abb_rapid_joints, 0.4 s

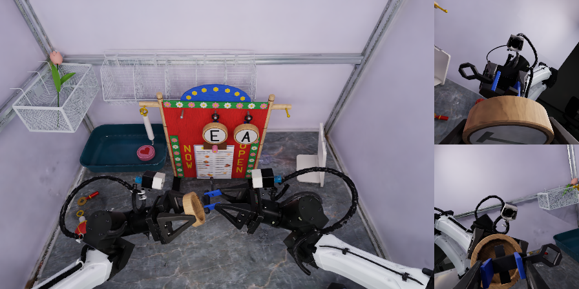R joints 40 68 30 57 -41 29, 199 -5 338, 15 95 27, 96 -7 -27, 40. L joints -25 64 21 68 57 -55, 187 59 316, 8 -97 24, -85 6 53, 78. Camera -57 18 817, 66 -4 -75, -3 -100 2
T_ROB_R: MoveAbsJ [39.9,68.2,30.4,57.4,-40.6,28.7], vmax, fine, tool0;
T_ROB_R: g_MoveTo 40.3;
T_ROB_L: MoveAbsJ [-25.2,63.7,21.3,68.3,57.4,-55.2], vmax, fine, tool0;
T_ROB_L: g_MoveTo 77.7;

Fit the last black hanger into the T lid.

T_ROB_R: MoveAbsJ [42.0,68.8,29.4,59.7,-36.7,28.1], vmax, fine, tool0;
T_ROB_R: g_MoveTo 24.5;
T_ROB_L: MoveAbsJ [-25.1,63.7,21.2,67.8,57.2,-55.2], vmax, fine, tool0;
T_ROB_L: g_MoveTo 64.4;
